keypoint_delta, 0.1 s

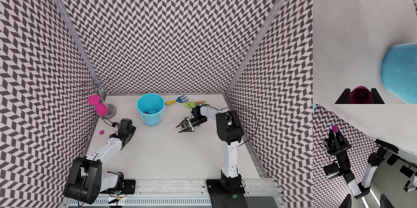R 133 762 411, -92 23 -33, 40 48 -78, 36. L -194 796 431, 0 75 66, 48 -58 66, 25. Camera 887, -2 77 64, 100 2 0

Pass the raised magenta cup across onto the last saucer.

R500500501498498502502503495 L466497505487522480485504488
